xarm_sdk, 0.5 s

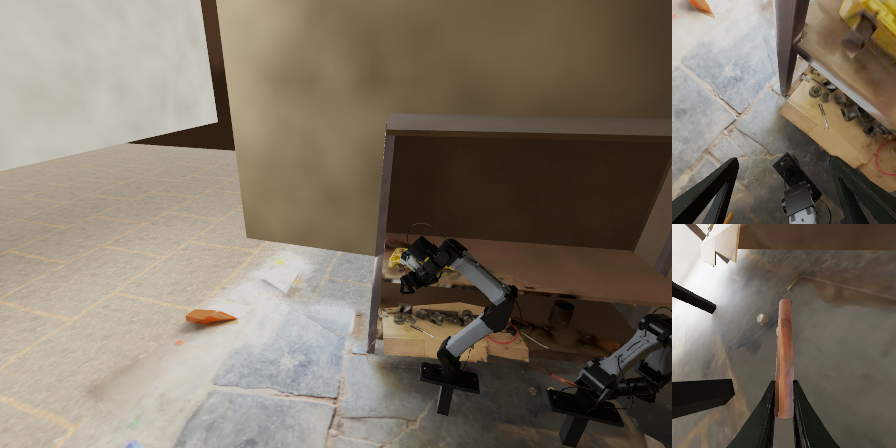R 184 -326 76, 14 78 -60, 68 -52 -51, 18. L 90 393 496, 32 39 -86, 76 -65 -2, 92. Camera -971 384 1232, 87 25 -42, 28 -96 0
right.set_servo_cartesian([184.2, -325.6, 76.4, -139.7, -37.7, 25.4])
right.set_gripper_position(166)
left.set_servo_cartesian([90.2, 393.0, 496.3, -178.8, -30.3, 48.9])
left.set_gripper_position(850)

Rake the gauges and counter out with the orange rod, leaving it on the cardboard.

right.set_servo_cartesian([187.1, -322.3, 90.5, -137.4, -34.2, 22.4])
right.set_gripper_position(0)
left.set_servo_cartesian([90.3, 393.0, 496.4, -178.8, -30.3, 48.9])
